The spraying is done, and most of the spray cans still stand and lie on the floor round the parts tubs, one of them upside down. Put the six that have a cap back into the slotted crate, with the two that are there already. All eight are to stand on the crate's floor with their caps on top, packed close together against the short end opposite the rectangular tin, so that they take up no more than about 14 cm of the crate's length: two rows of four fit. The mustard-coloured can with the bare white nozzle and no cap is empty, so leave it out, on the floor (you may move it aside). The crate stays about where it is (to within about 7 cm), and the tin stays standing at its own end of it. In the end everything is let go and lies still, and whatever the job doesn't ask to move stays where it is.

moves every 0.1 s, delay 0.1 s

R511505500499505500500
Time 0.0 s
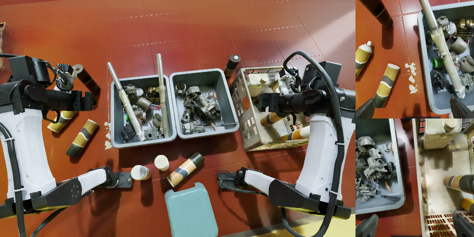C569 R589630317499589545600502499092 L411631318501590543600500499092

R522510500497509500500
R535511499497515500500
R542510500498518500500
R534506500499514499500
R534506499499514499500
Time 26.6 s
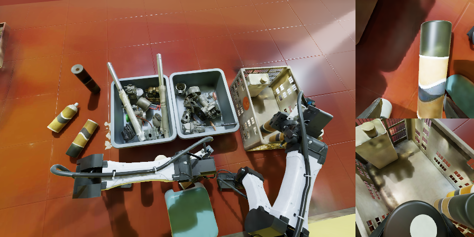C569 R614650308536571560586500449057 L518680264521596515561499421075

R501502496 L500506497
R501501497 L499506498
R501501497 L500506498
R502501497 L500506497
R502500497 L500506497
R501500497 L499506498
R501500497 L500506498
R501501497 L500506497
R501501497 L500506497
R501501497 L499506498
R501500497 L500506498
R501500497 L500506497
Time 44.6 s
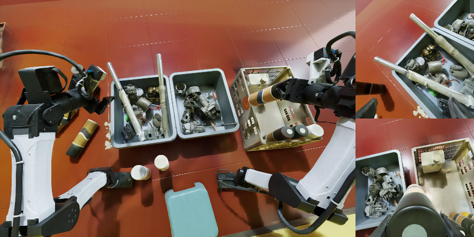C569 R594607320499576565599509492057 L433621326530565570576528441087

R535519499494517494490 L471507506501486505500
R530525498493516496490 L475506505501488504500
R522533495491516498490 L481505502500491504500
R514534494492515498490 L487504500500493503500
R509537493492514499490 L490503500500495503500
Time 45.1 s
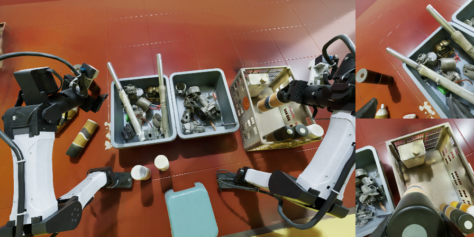C569 R604618321512582556597503475057 L426623328521564574581531450087

R506523492495511498490 L491503500500495503500
R502522491496510499490 L491503500500496503500
R500525490497510499490 L491503500500496503500
R499533486495511499490 L491503500500496503500
R500524489496509499490 L492503500500496503500
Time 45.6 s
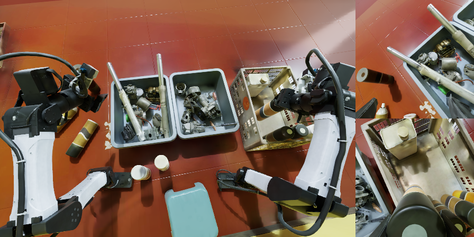C569 R605633319517587546593501463057 L426623328520564574581531451087

R499521486496508499490 L492503500500496503500
R497519485498507499490 L492503500500496503500
R495519482498506499490 L492503500500496503500
R496516485499505499490 L492503500500496503500
R499509490500504498490 L493503499500497502500
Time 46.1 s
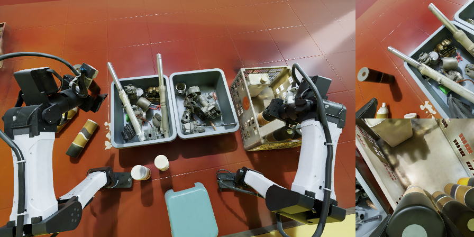C569 R603645314518590539590501456057 L425623328519565574581532452087

R501506490500503498490 L495502499
R503504490500502498490 L497501500
R504504490
R504503491
R505503491
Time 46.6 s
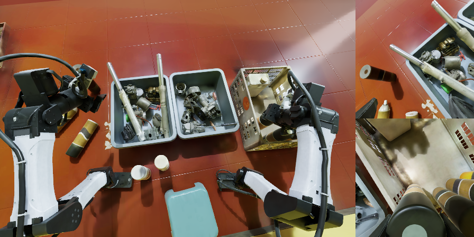C569 R602649311518591537589501454057 L424624328517565574582533453087

R505503491500502498490
R505503491
R505502493
R505499494
R504498496
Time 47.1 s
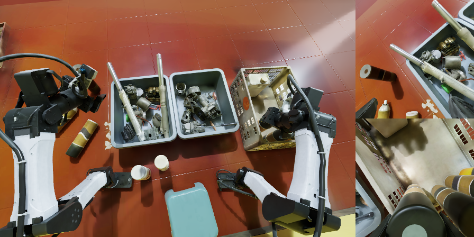C569 R602652308519591536588501453057 L424624328516565574582533453087

R504497497
R503497497
R504497497
R503497498
R503497498
R503497498
R503497498
R503497498
R503497498
R503498498
R502499499
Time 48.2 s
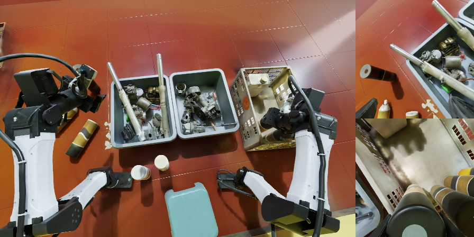C569 R603651308519591537588500453057 L423624328516565574582533453087

hold
hold
hold
hold
hold
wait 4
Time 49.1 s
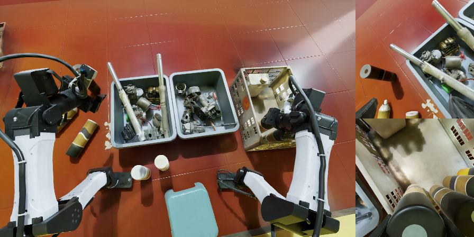C569 R603651308520591537588500453057 L423624328516565574582533453087

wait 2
R501506491498502500490
R501511482497504499490
R501511477497505498490
R502508477498504497490
R502507479500503498490
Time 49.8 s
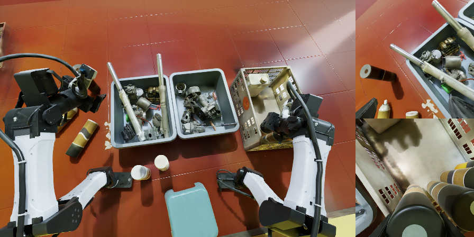C569 R603654303523591535587497451057 L423624328516565574582533453087

R502510480
R501513483
R500515486
R499514491
R498513495
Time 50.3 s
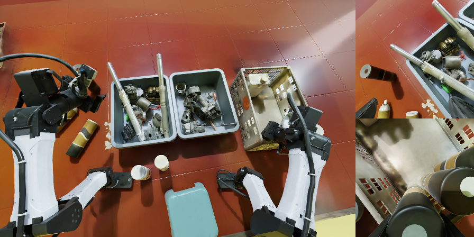C569 R605658294527590534585495448057 L423624328516565574582533453087

R498513498500498502490
R497513498500498503490
R496509499500498503490
R496508500499498503490
R496508501498499504514
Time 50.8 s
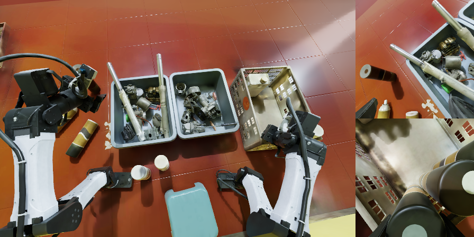C569 R605660293527589536585495448057 L423624328516565574582533453087

R496508501498499504510
R496508501498499504508
R496508500498499504500
R496509500498499504500
R496509500498499504500
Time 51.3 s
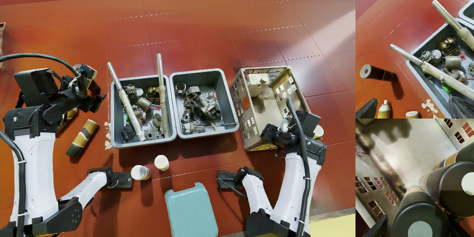C569 R605660294528589537585495448066 L423624328516565574582533453087

R493498498496498504500
R490487497495498505500
R485468496496496504506
R482454497499495503506
R472461501499490502517
